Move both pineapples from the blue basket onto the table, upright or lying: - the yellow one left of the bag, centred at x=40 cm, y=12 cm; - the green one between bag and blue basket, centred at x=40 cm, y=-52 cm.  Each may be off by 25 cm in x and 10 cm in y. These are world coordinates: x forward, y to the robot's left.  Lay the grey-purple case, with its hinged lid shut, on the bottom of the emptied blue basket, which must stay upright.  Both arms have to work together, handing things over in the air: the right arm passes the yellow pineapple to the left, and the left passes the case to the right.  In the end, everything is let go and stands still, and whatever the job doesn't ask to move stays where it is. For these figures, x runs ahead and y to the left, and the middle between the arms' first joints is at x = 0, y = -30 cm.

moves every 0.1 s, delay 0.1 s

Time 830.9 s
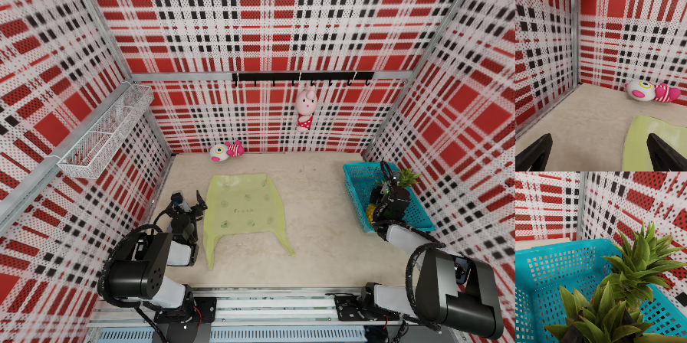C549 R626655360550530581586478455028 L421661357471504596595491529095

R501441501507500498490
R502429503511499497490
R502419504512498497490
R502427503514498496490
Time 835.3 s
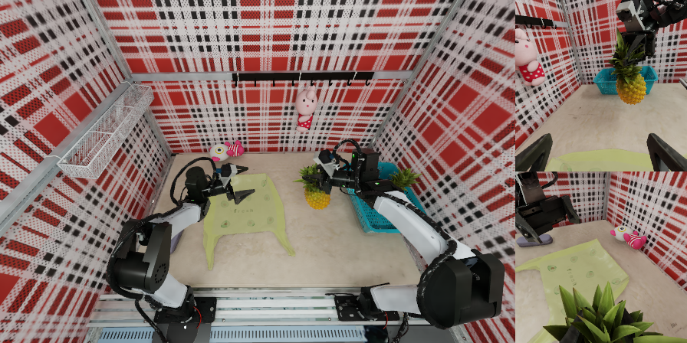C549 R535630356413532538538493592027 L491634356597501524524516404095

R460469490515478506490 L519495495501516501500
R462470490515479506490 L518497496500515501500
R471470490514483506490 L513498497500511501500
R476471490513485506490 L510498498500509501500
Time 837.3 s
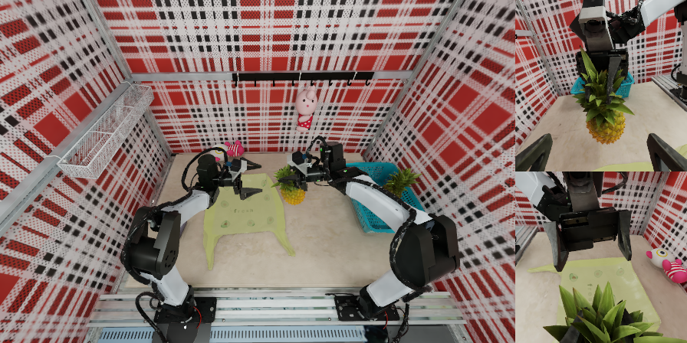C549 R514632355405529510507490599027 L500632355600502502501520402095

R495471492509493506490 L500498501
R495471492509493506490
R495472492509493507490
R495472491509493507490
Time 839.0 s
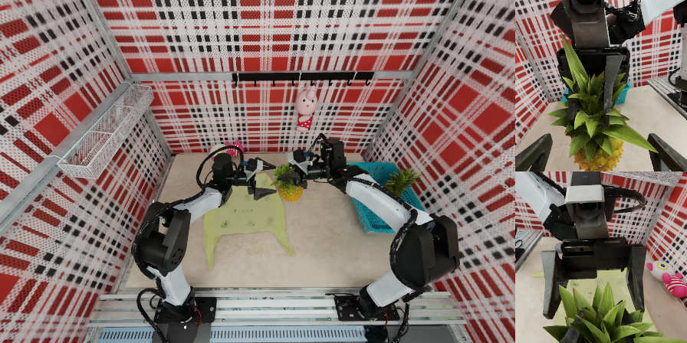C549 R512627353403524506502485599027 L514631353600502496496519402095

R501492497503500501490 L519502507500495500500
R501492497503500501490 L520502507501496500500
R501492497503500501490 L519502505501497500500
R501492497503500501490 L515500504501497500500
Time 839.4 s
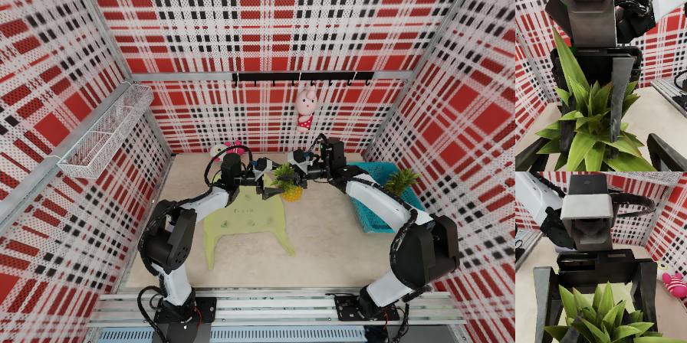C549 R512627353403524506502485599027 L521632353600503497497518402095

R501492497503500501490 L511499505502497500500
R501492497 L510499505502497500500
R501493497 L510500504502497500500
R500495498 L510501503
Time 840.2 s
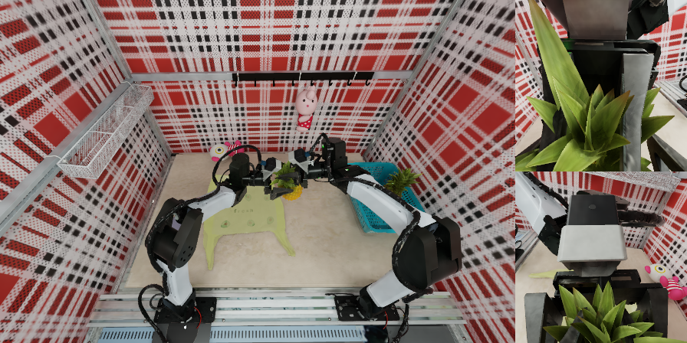C549 R512625353403523506502482598027 L527632354600503499498518402095

L502500503
L501500503
L501500503
L501500503
L501499503
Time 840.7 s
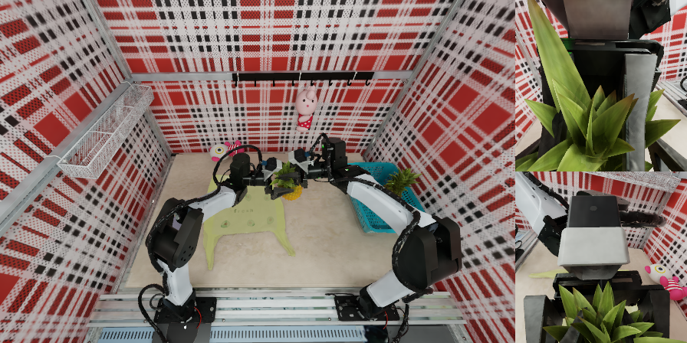C549 R512625353403523506502482598027 L527632354600503499498518402095

L501499502
hold
hold
L501500500501500500460
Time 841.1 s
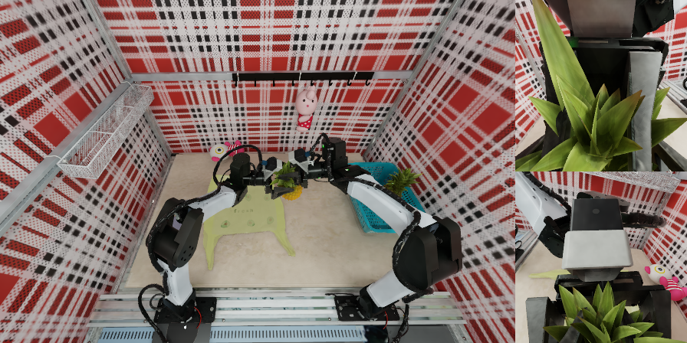C549 R512625353403523506502482598027 L527632354600503500499519402095

L501500500501500500460
L500500500500500500460
L500500500500500500460
L500500501500500500460
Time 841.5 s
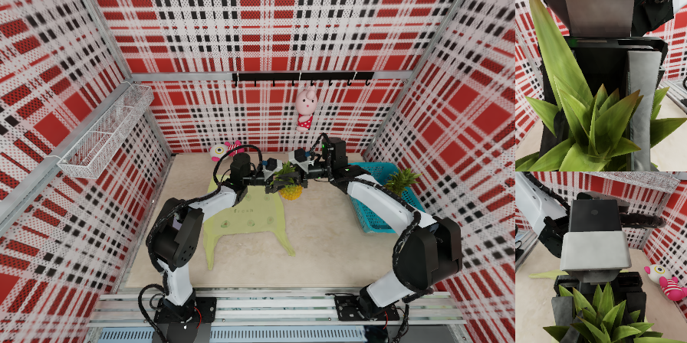C549 R512624353403522506502481598027 L528632354600503500499519402040

R500504501 L500498500501500499466
R500504501 L500498499500500499467
R500504501 L500498499501500499467
R500504501 L500498500
R500504501 L500498500
R500504501 L500498500
R500504501 L500498499
R500504501 L500498500
R500504501 L500498500
R500504501 L500498500
R500504501 L500498500
R500504501 L500498500
R500504501 L500498500
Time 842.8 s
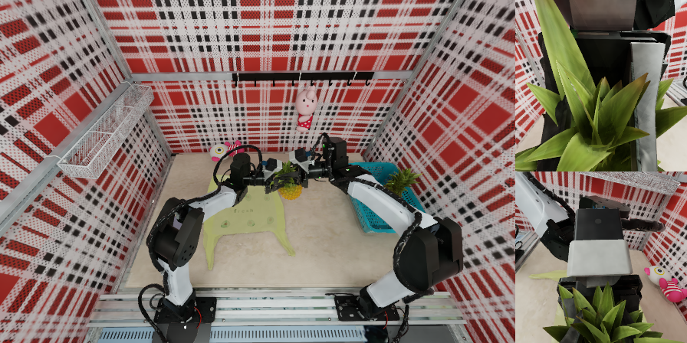C549 R512624352403522506502481598027 L528632354600503500499519402032

R500503501 L500498500
R500503501 L500497500
R500503501 L500497500
R500503501 L500497500
R500503501 L500497499
R500503501 L500497500
R500503501 L500497500
R501504501499500500540 L500494499
R501505501499500500540 L500490499
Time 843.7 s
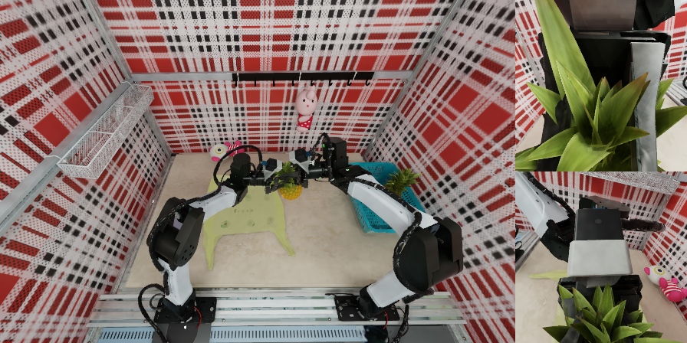C549 R512624353403522506502481598030 L528632354600503500499519402032

R502508500498500499540 L500482499
R499514488493495499517 L498472502502498499472
R505517489492496499512 L497465502505499497472
R513520493491498498505 L497456500509500496472
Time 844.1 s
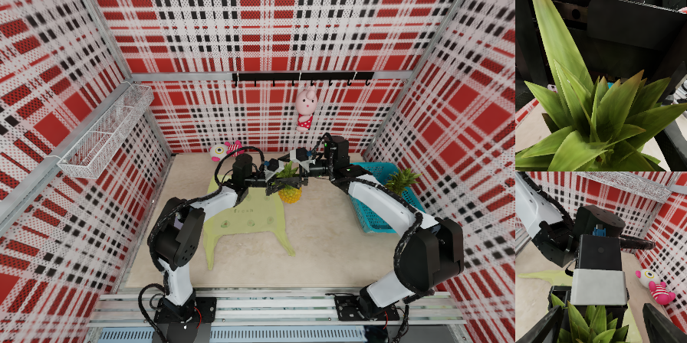C549 R513622354402520509503473596078 L528636355600508501500510401028

R517521494490499498500 L497453499512501494490
R519519496489499498500 L497454498513501494490
R517519495488499498500 L496456497513502493490
R515520494488499498500 L496457496514502493490
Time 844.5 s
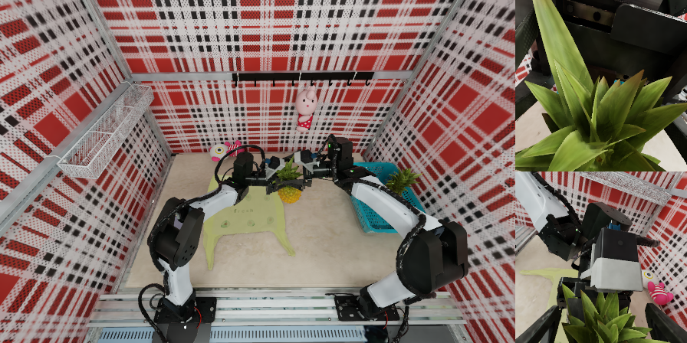C549 R516622353402519509503471596081 L529636356600510502501507400028

R513520493487499498500 L497456496514502493490
R513520493487499498500 L497456495514502493490
R513520494487499498500 L497456495514502493490
R512520494487499497500 L496456496514502493490
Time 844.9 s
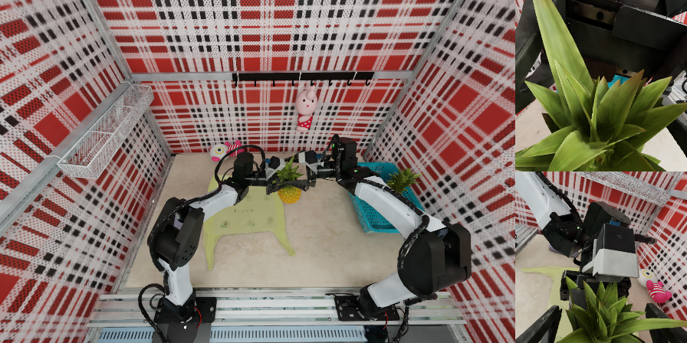C549 R519622353402519508502470595081 L529636356600510502501506400028

R510520494487499497500 L496456496514502493490
R507519494486499498500 L496455496515502493490
R505517495487499498500 L497455495515502492490
R505516496487500498500 L497455495515502492490
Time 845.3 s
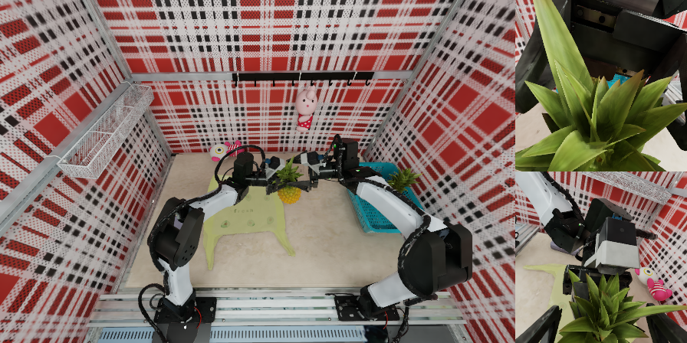C549 R520623353402520508501471596081 L529636356599510502501506400028

R505516496487500498500 L496455496515502492490
R505515496487500498500 L496455496515502492490
R505515497487500499500 L496455496515502492490
R505515497488500499500 L497455495515502492490
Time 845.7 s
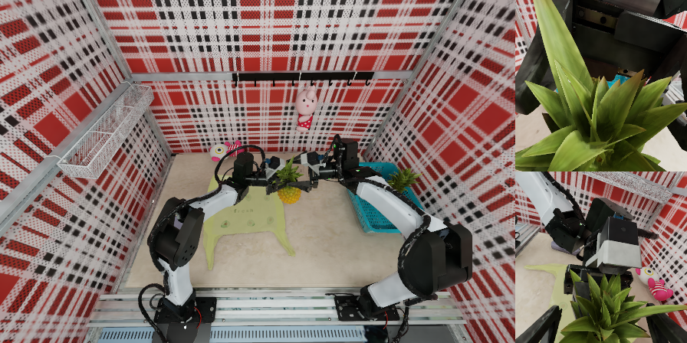C549 R520624352402520507501471596081 L529636356599510502501506400028

R505515497488500499500 L497455495515502492490
R505515497488500499500 L497456495515502493490
R505515497488500499500 L497458495514502493490
R505515497488500498500 L497458495514502493490
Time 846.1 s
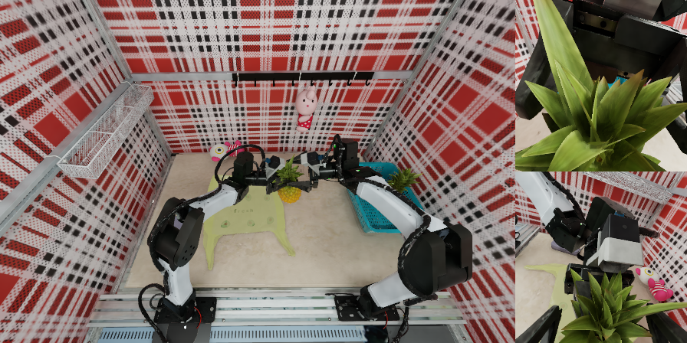C549 R520623352402520507501471596081 L529635356600509502501507400028

R505515497488500498500 L497460494514502493490
R505515497488500498500 L497461494514502493490
R505515497487500499500 L497460494514502493490
R505515497487500499500 L497461494514502493490
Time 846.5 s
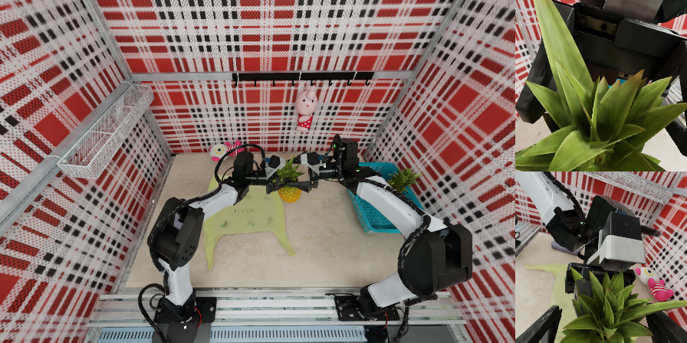C549 R520624352402520507501471596081 L529635356600509502501507400028

R505515497487500499500 L497461494513502493490
R505515497488500499500 L497461494514502493490
R505515497488501499500 L496461494513502493490
R505515498488501498500 L496461494513502494490
R505515497487501498500 L497461494513502494490
R505516498487501498500 L497461494513502494490
R505516498487501498500 L497461494513502494490
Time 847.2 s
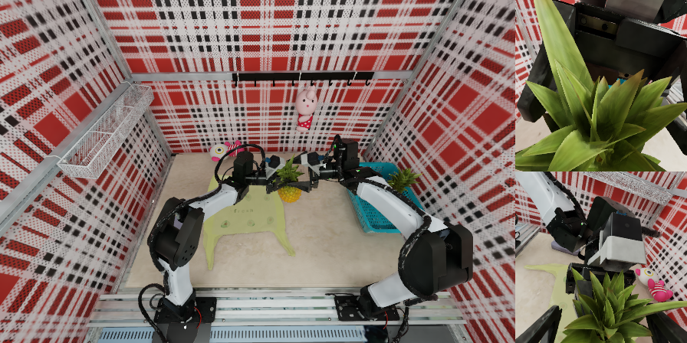C549 R520623352402520507501470595081 L529635356600509502501507400028

R505516498487501498500 L496461494513502494490
R505516498487501498500 L496461494513502494490
R511514497487501498500 L497461494513502494490
R517511497488500498500 L497461494513502494490
R528506496489502499500 L495462494513502494490
R535500494492503500500 L493462495513501494490
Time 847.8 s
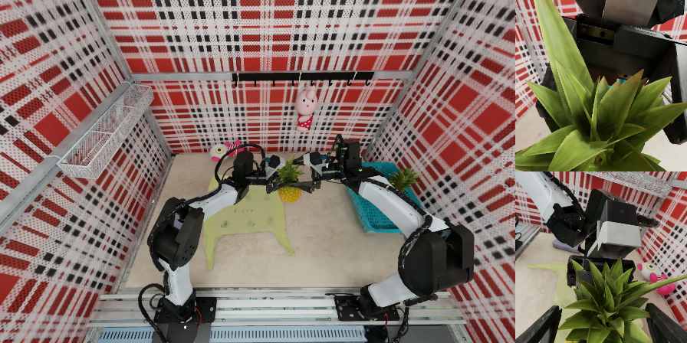C549 R524625353403522508503476597081 L529635356600509502501507400028

R541498493493506500500 L484463496513498494490
R543497490494509500500 L475463498513496494490
R532501489493507500500 L473464498513495494490
R527510490491509501500 L463464500513492494490
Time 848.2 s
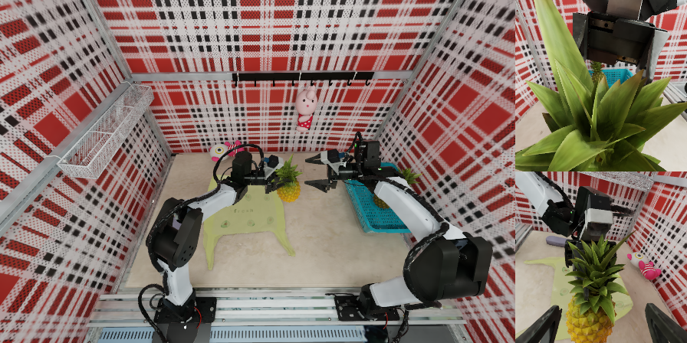C549 R538622353404522518513477596081 L526635357600509504503507400028

R526515494490511501500 L458465501514489495490
R526518496489513501500 L455466501514488495490
R529513501491515500500 L452466503514487495490
R528512503492516500500 L452467504515486496490
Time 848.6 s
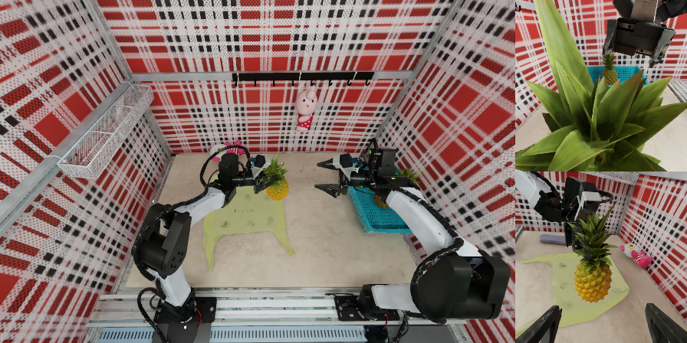C549 R546624350407522528524481595081 L515634359598509516515507401028

R528513504492517500500 L451469503514486496490
R521513504492514500500 L463469500514490497490
R522513504492514500500 L464470500514490497490
R524514505492515501500 L462470500514490497490
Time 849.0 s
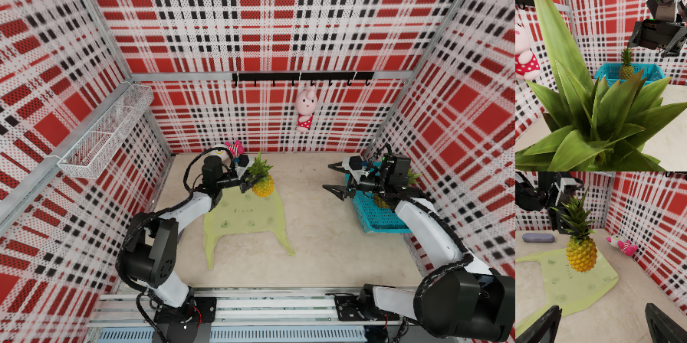C549 R555625350412523542538482591081 L500634363595509531530509405028

R529516504491517501500 L455473500514488498490
R523514504492514501500 L463471500514490498490
R523512504493514501500 L463470501514489499490
R524514504493515501500 L462471500515489499490
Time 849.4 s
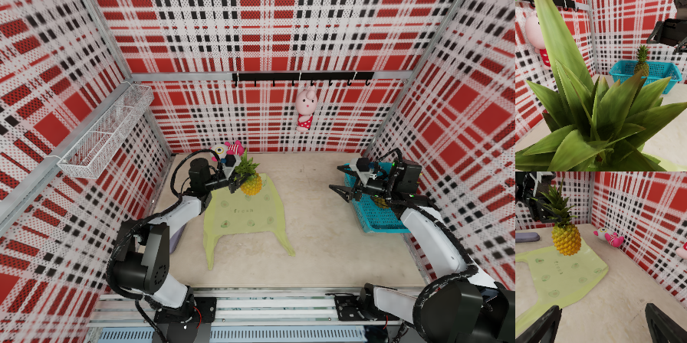C549 R561627350418524552550485585081 L489635366590510542541508409028

R529516503492517501500 L456473500514488499490
R523514503493514501500 L464473500514490499490
R524513504493514502500 L463473501514489500490
R525514504492515502500 L463472500514489501490
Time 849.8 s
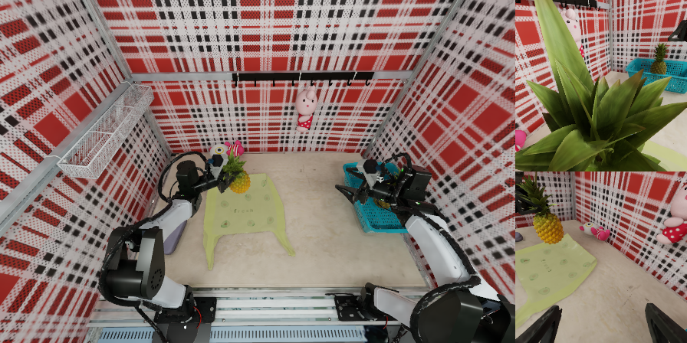C549 R569629351426525562561486578081 L476635369584510553552509415028

R530516504492518503500 L458473500514488501490
R524514503493514503500 L465472499514490501490
R524514503493514503500 L464474500514490501490
R526514503493515503500 L464475500513490502490
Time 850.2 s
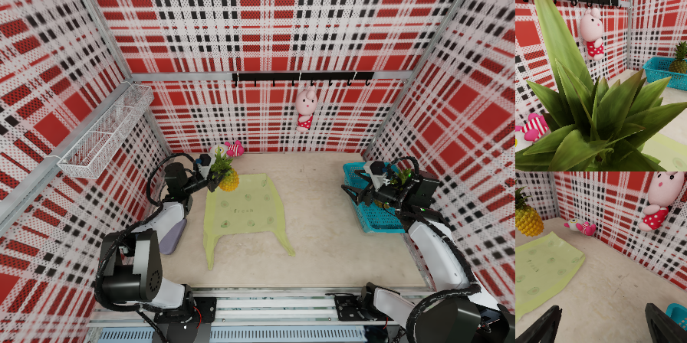C549 R576630351436526572572489568081 L463635372576510564564509423028

R530516503493518503500 L459475500513488502490
R524514502494515503500 L466473499514490503490
R525513503494515503500 L466475499514489503490
R528513503494516503500 L465475499514489503490
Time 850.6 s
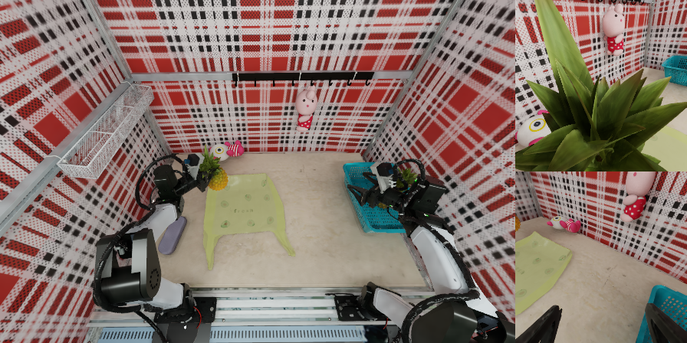C549 R583632351446527580581492558081 L451637374567511573573509432028

R532515503493518503500 L460476500514488504490
R525515502494514503500 L466475500513490504490
R525515502494515503500 L465478501513489505490
R527515502494516503500 L465481502513489505490
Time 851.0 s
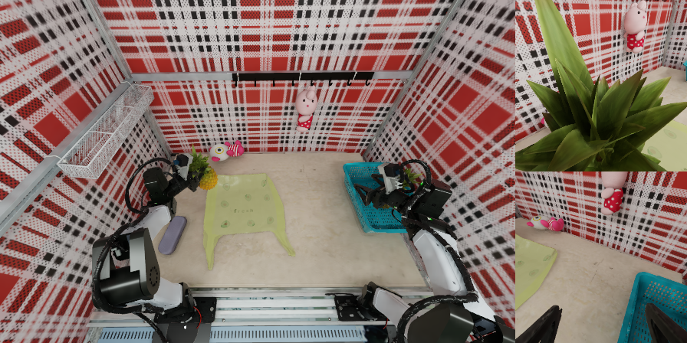C549 R590634351456529585588494547081 L441637376559510580580510441028

R532515502494518504500 L460485504513488505490
R526513502495515503500 L466486503512489505490
R527514502495515504500 L464491505511489505490
R529514502495516504500 L464493505510489505490
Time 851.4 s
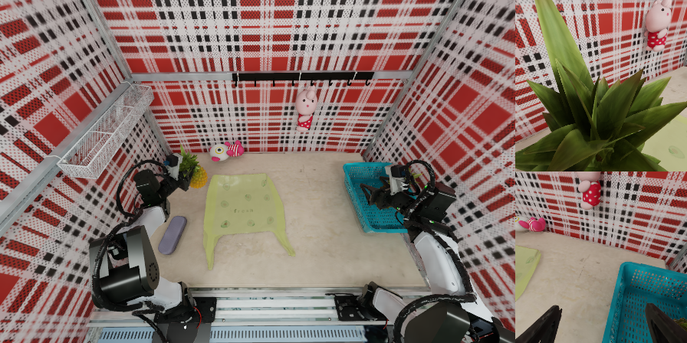C549 R598636352468530590594496535081 L430638378548509587586512451028

R533515501495519504500 L459494506510487505490
R526513501496515503500 L466490504510489505490
R529515501496517504500 L466492504511489506490
R535514501496520504500 L468495504512490507490
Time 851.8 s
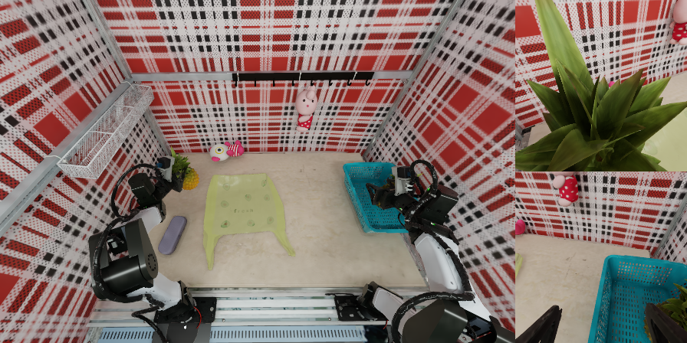C549 R605638352482532593598499520081 L417643380536511592592511463028

R535514500496519505500 L471495504512491507490
R540516501496522505500 L474504502511492506490
R545519501495525506500 L479509500511493506490
R551523501495528507500 L487513499512496507490
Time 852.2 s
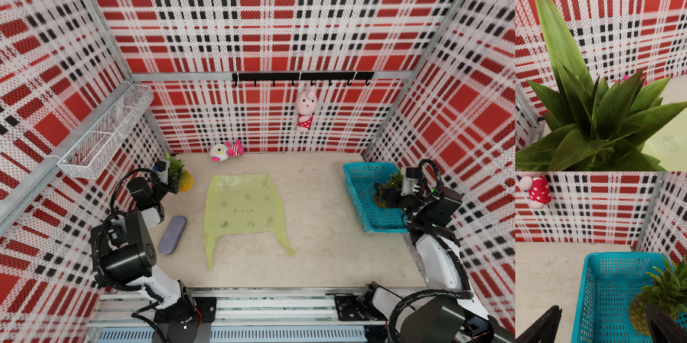C549 R614638352496532595600500504081 L410650382529512595595511470028

R552523501495528507500 L492513498512498507490
R541520500496522506500 L495499498512499507490
R536517499496520505500 L497492497514499508490
R533514499497518504500 L497489498514499508490
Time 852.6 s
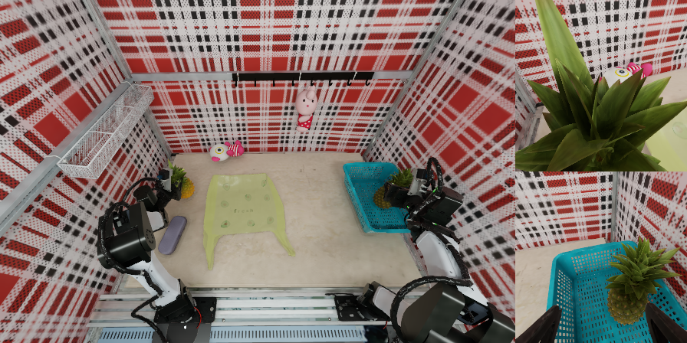C549 R627643352517536592598505480081 L408662382527512596595511472028

R529513500497516504500 L497494497512500507490
R523511500498513503500 L498497497510500506490
R518507501498510502500 L498501496508500505490
R516504501499508502500 L498504495507500504490
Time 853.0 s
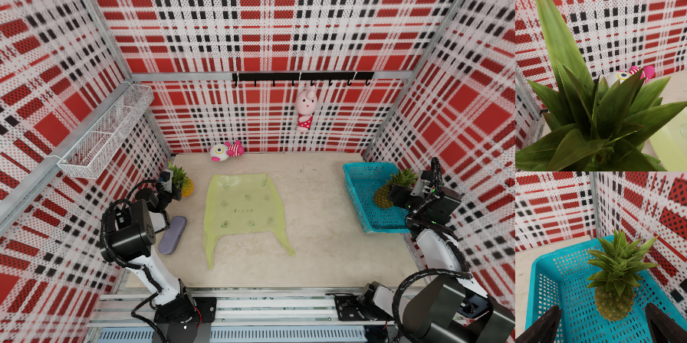C549 R632645351526538589595507470081 L408663383526507596595515473028

R514505501499507502500 L498506494505499504490
R512504502499506501500 L498506494503499503490
R510502502499505501500 L498508494
R509502502499504501500 L498511495
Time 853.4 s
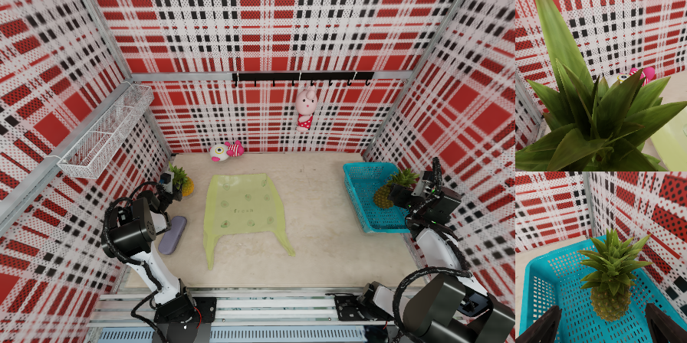C549 R634646351529538588594507466081 L408663383527504596594518473028

R508503502499504501500 L498514494
R508502502499503501500 L498513494
R507502503499503501500 L498514494
R507502503499503501500 L498514494
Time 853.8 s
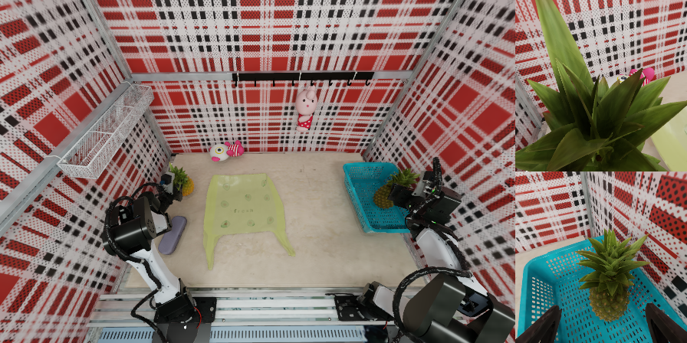C549 R634646351529538588594507465081 L408664383528502596594520473028

R507503503499503501500 L498513494
R507502503499503501500 L497513494
R507502503 L497513494
R507502503 L498513494
R507502502 L497513494
R507502502 L497513494
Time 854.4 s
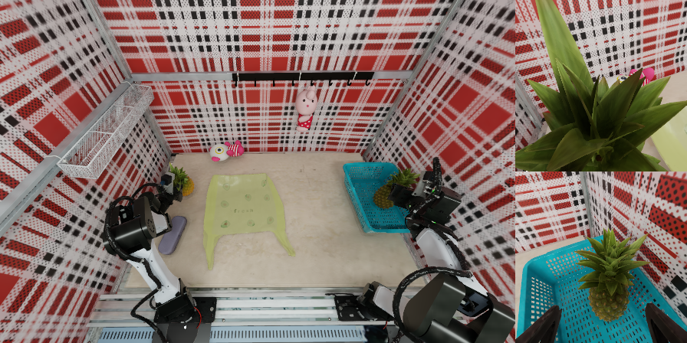C549 R634646351530538587593507465081 L409664383528501596594520473028

R506502502 L498513494
R505501502 L497513494
R505501502 L497513494
R504500502 L497513494
R504500502 L498513494
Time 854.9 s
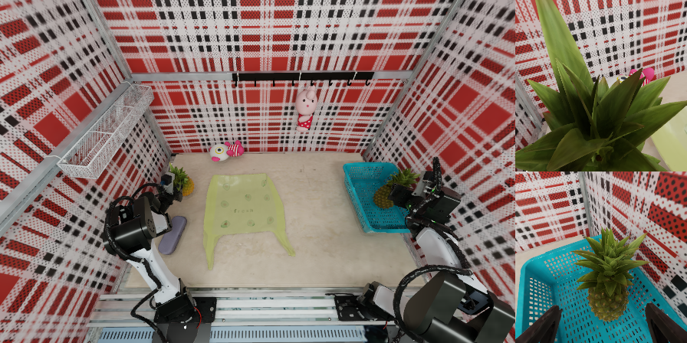C549 R635646351530539587593507464081 L409664383528501596594520473028

R503500501 L497513494
R503500501 L497513495497499499490
R503500501 L497513495497499499490
R503500501 L497513495497499499490
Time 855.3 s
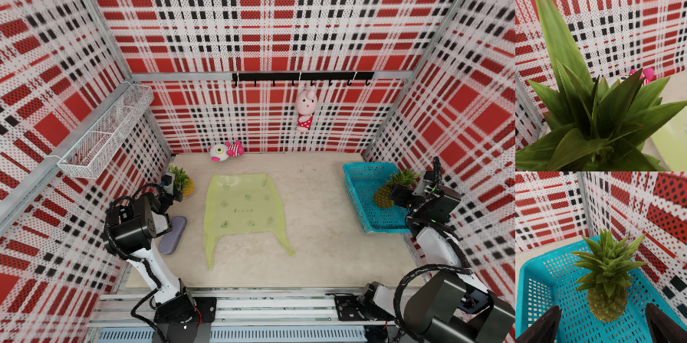C549 R635646352531539587593507464081 L409664383528500596594521473028

R502501501 L497512496497498499490
R502501501 L497512496496498499490
R502501501 L497512496496498499490
L497512496496498499490
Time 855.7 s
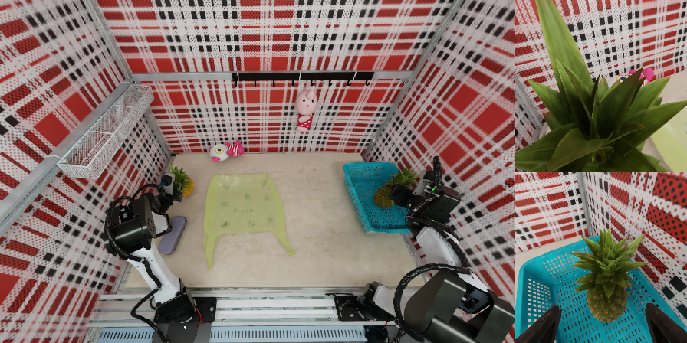C549 R635646352531539587593507464081 L409664383528500596594521473028

L497512496496498499490
L497512496496498499490
L497512496496498499490
L497512496496498499490
L497512497496498499490
L497512498496498498490
L497511498496499498490
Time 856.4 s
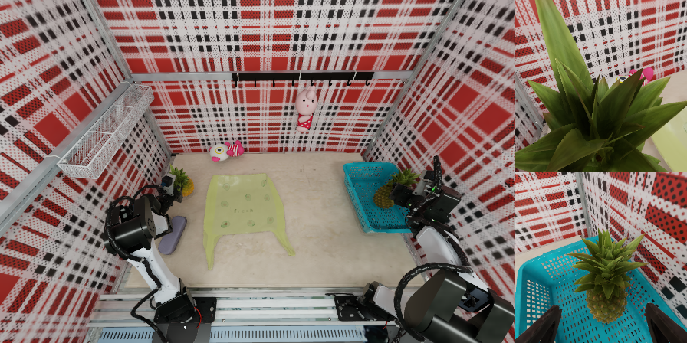C549 R636646352531539586593508463081 L409664382528500596594523473028

L496511499496499498490
L497511499496499498490
R502502503 L497510499496499498540
R503504506 L497510499496499498540
R507508513 L497508499496499498540
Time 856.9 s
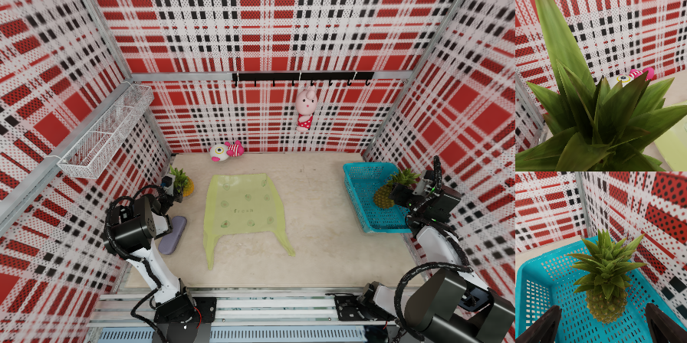C549 R636647352531540586593508463081 L408664382527500596594522474050

R510510519 L501506500496500498516
R515512526 L503505500496501498510
R516513531502501498500 L504503500497502498500
R516512533502501498500 L503500497498502499500
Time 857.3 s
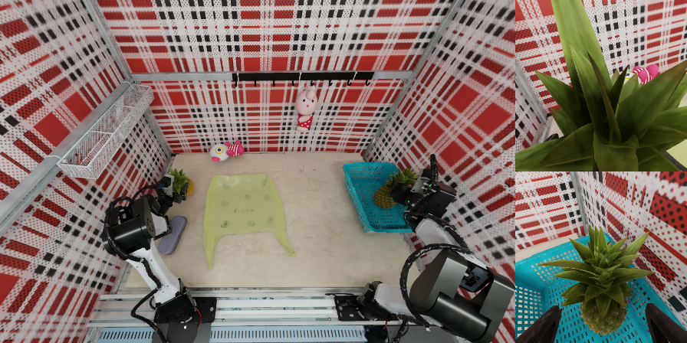C549 R640652358532542585592508462081 L407666382525502597595521476081

R514510532503501498500 L502498493
R511505526503500498500 L500495483
R508502520503500498500 L498490475
R503499513503500498500 L497484466500503500500
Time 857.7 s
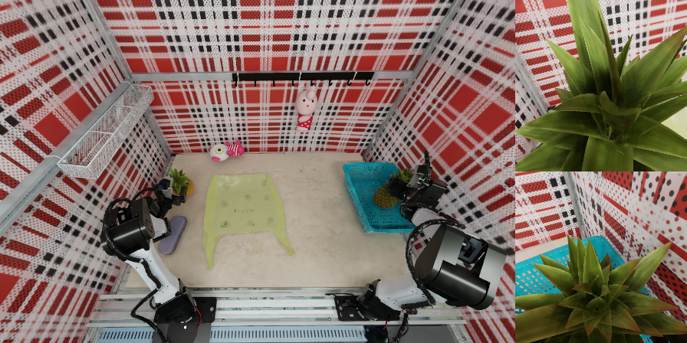C549 R646658367533542585592508461081 L405668378523504597595519477081

R500498508 L497481461501504500500
R498499504 L501484467501505500500
R498500503 L504489466498506500511
R498501502 L506493464495506500511
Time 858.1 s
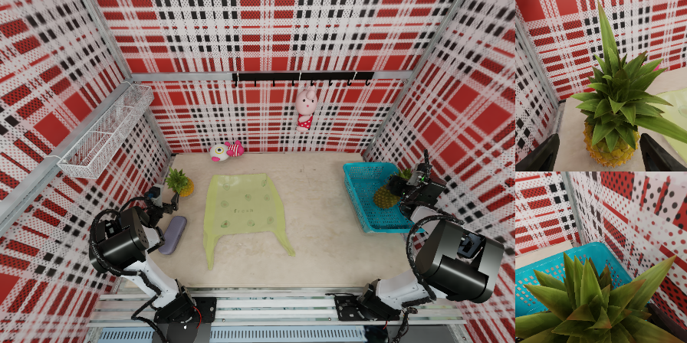C549 R647657369534539586592507461081 L400663366520504598596519480086

R498502502 L507496467494505500506
R497502502 L507501465490504499500
R497502502 L510510463486504497500
R497502502 L511514466485504496500
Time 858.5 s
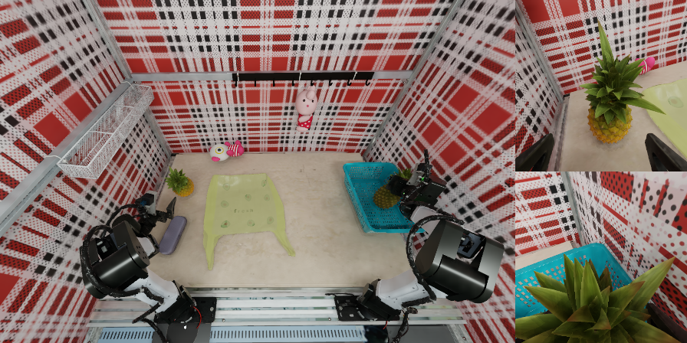C549 R647657369534539586592507460081 L399661354518511598596520481091

R497502502 L512519464482503495500
R497502502 L513525462479503494500
R498502502 L514525463480503493500
R499502501 L516526460479502492500
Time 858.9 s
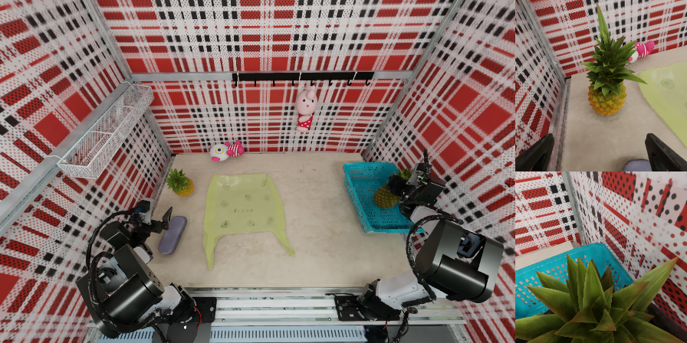C549 R646657370534539586592507461081 L397663345514523596596519482091

L518528458478502491500
L517523461480503491500
L516519462481503492500
L515515465483502493500
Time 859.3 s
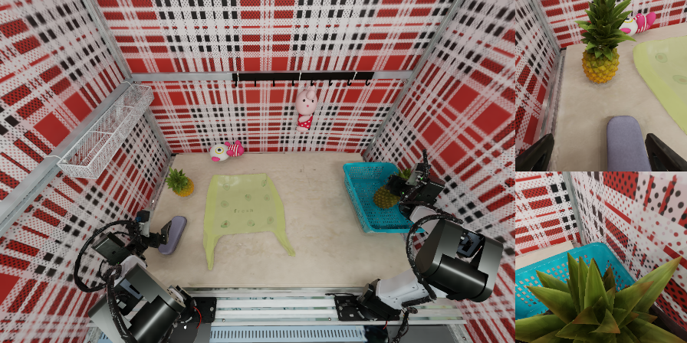C549 R646657370534539586592507461081 L398670332511541591598512482091

L514511467484502494500
L514506475488503494500
L513503480490503495500
L512501483492503495500
